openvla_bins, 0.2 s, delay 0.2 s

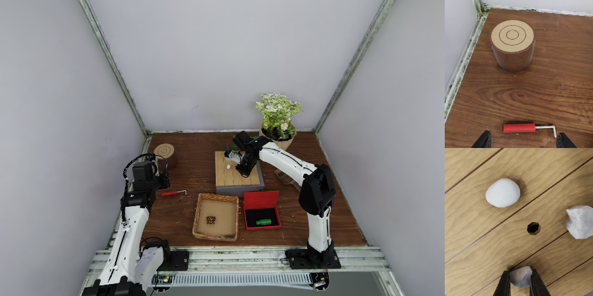R 102 112 873, -11 49 87, 53 -71 47, 20. L -276 120 781, -8 -16 98, 99 -10 7, 60. Camera 873, -1 -65 -76

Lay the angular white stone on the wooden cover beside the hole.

128 128 128 128 128 128 20 128 128 128 128 128 128 166
